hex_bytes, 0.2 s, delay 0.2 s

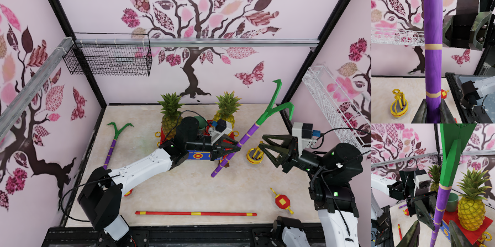R 244 482 321, -85 -1 53, 52 12 84, 39. L 179 557 354, 100 5 -7, -7 -9 -99, 17. Camera 880, 0 77 63, 100 0 0

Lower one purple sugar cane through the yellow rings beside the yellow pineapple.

80080080080080080094780A7FA8038028077F6FFF
